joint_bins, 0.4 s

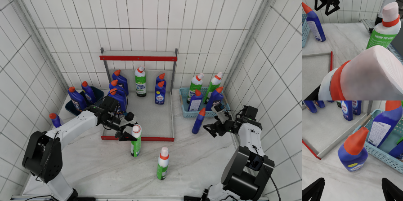R joints -24 90 65 -42 -48 -57, 358 -365 166, 60 52 -61, 63 -78 -3, 91. L joints -24 100 75 -44 63 61, 274 15 198, -22 -88 -42, -98 20 7, 66. Camera -116 -57 900, 65 1 -76, 1 -100 0

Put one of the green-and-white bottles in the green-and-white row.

128 131 133 122 127 122 255 128 128 129 126 126 126 70
